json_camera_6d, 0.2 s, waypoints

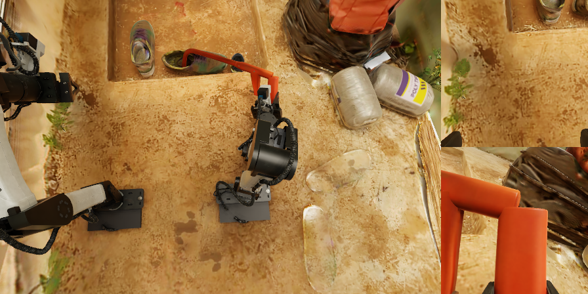R 187 -189 817, 32 -87 36, 89 15 -43, 36. L -425 -152 584, -5 -24 97, 100 -3 4, 94. Camera 853, 3 -25 -97
{"right": {"position": [0.187, -0.189, 0.817], "rotation": [-0.317, -0.462, -0.828, 0.892, 0.151, -0.426], "gripper": 0.036}, "left": {"position": [-0.425, -0.152, 0.584], "rotation": [-0.016, -0.970, -0.245, 0.999, -0.027, 0.041], "gripper": 0.094}}

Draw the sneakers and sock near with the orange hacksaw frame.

{"right": {"position": [0.182, -0.191, 0.825], "rotation": [-0.333, -0.469, -0.818, 0.898, 0.106, -0.427], "gripper": 0.000}, "left": {"position": [-0.425, -0.152, 0.584], "rotation": [-0.016, -0.969, -0.245, 0.999, -0.026, 0.041], "gripper": 0.094}}
